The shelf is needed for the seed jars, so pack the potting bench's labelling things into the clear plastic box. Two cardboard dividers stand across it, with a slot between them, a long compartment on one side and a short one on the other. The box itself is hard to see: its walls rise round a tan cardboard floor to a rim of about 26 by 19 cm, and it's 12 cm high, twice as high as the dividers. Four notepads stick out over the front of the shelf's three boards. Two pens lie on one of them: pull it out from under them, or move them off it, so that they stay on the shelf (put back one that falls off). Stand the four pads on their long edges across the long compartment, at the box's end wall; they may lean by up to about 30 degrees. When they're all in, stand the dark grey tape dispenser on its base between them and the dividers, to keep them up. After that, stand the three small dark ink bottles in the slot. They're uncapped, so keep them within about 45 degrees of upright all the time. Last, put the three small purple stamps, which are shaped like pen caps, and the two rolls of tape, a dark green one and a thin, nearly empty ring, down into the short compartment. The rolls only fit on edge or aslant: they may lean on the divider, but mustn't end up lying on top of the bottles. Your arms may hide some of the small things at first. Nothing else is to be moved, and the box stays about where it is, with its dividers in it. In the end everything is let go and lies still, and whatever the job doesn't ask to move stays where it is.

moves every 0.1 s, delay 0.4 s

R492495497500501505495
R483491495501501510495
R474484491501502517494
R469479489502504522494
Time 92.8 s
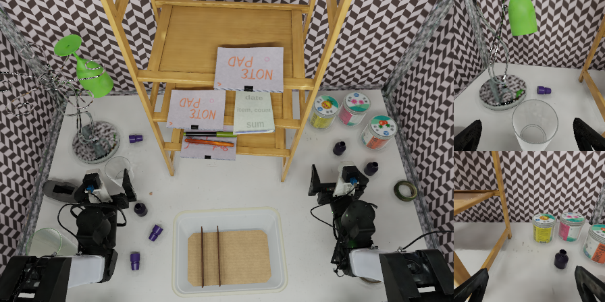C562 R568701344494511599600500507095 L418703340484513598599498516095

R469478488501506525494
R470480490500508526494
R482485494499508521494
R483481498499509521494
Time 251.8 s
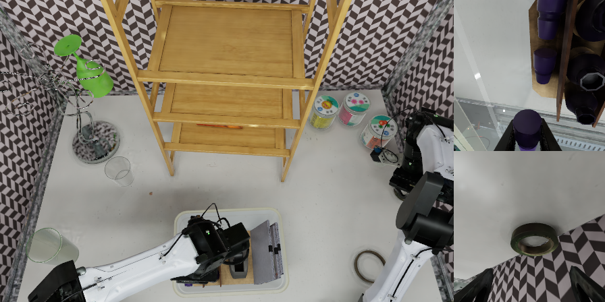C562 R630724337528593476566500575084 L475713276476597495597524499025

R503516502 L505510503
R502516501 L504512503
R502513501 L505512503
R502510501 L506512504
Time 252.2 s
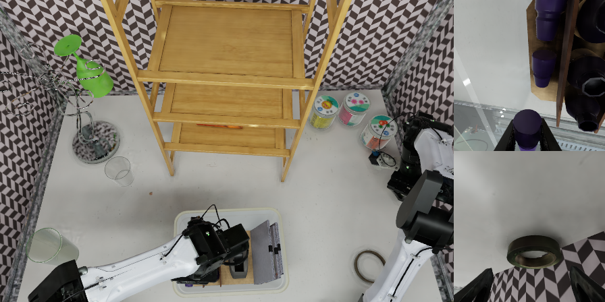C562 R630729337528593476566500575084 L475715276477597496597523499025

R501508501 L506512504
R501507501 L505509504
R500507500499500500495 L505506504
R500507500499500500495 L505504504
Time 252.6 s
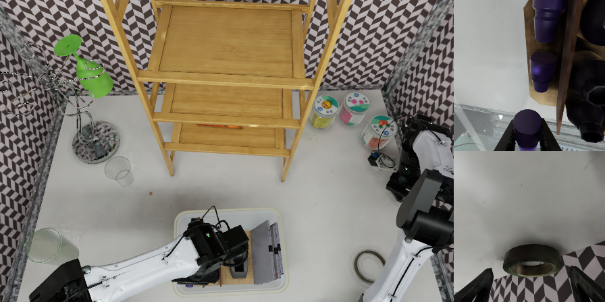C562 R630731338528593477566499575084 L475718276477597495597523499025

R500506500499500500494 L504503503
R500503500500500500494 L504503503
R500500500500500500494 L503503503
R500500500500500500494 L503502502
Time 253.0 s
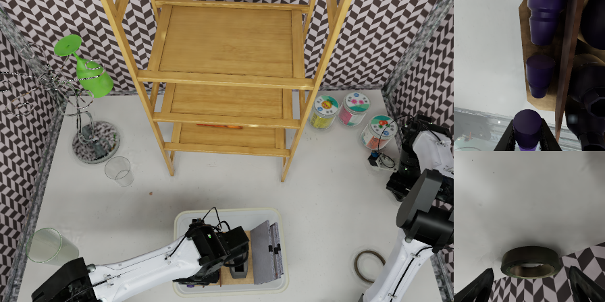C562 R630732338528593477566499575080 L475720276478597496597522499025

R500499500500500500494 L502501502
R500499500500500500494
R500499500500500500494
R500499500500500500494
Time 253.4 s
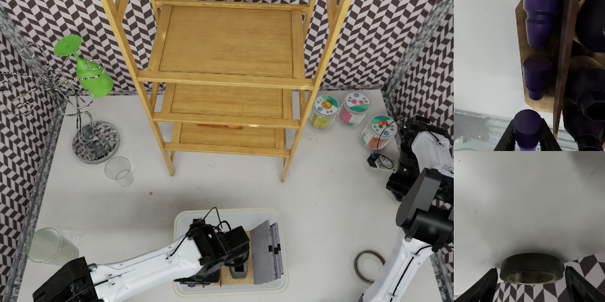C562 R630733338528593476566499575072 L476721277478597496598522499025

R500499500500500500494
R500499500500500500494
R500499500500500500494
R500499500500500500495
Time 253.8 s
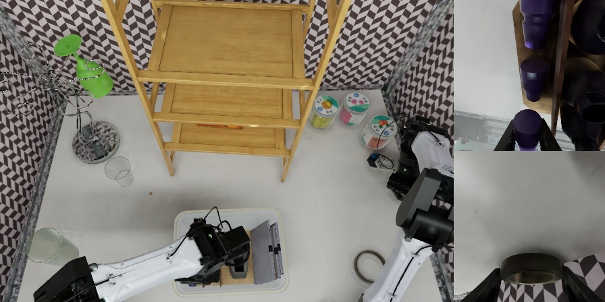C562 R630733338528593476566499575064 L476721277478598496598522499025

R500499500500500500495
R500499500500500500507
hold
hold
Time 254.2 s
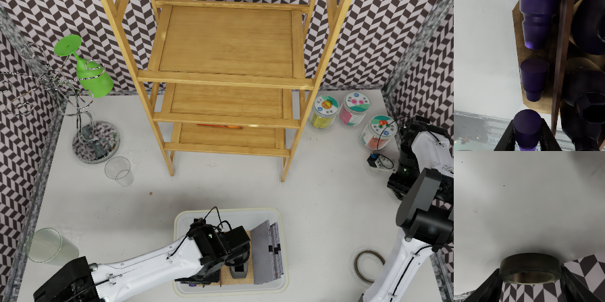C562 R630733338528593476566499575062 L476721277478598496598522499025

hold
R499488501 L500500500500500501514
R498477501 L500500500500500501506
R486470499502498502500 L500495500
R474466497503496503500 L501491501
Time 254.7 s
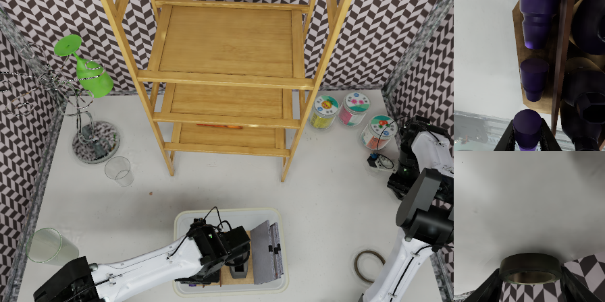C562 R630733338528593476566499575062 L476721277478598496598522499025

R474470495503496504500 L501490501
R465469496505494505500 L501483500
R459472495506493507500 L500477499
R455475492506492508500 L501473498
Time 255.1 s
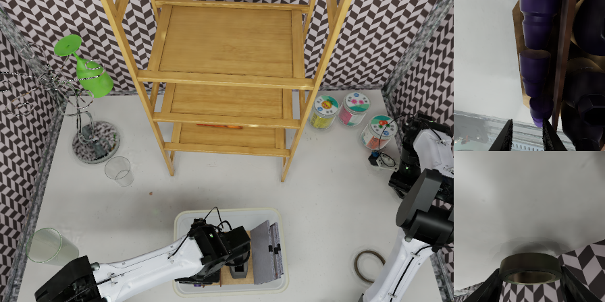C562 R630729337527593475565501576062 L477720277478597496598522499032

R452475495507492509500 L497467502501499500500
R452475495508492509500 L492462506502497500500
R450477494507492510500 L489456510503496500500
R462482495506494508500 L489464508503496500500
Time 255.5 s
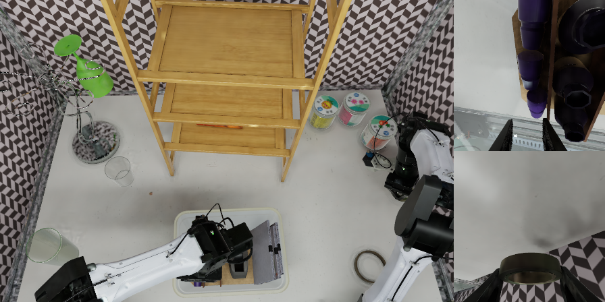C562 R620722334525594478561502580062 L479715278479598497598521499032

R461483496506494508500 L480469511504495500500
R459483494506493509500 L472474513504495500500
R452481491506492510500 L468472518506494499500
R459482494506493509500 L475476515506496498500
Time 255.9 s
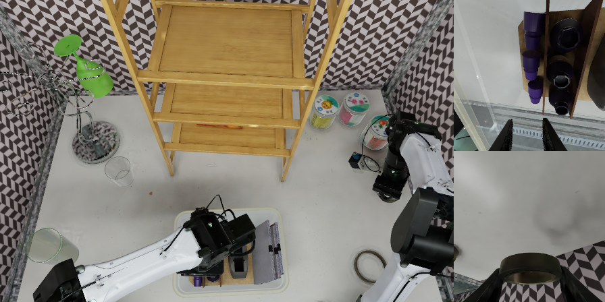C562 R607716331520597485554502584062 L479705281481598499598519502032

R458481493506494509500 L474481516506496498500
R457483491506494510500 L471486518506496498500
R450483489506492511500 L465488523507494497500
R458484491506494509500 L471491517506496498500
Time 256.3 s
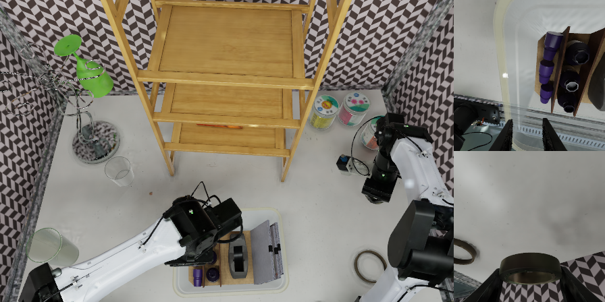C562 R597713329515598489547502588062 L472699286481598501598518510032

R458483491506495510500 L472494517507497498510
R457484490505495510500 L472498520508497497510
R451483488505494511500 L467500524508496497506
R458485490505495510500 L474498521508497497500
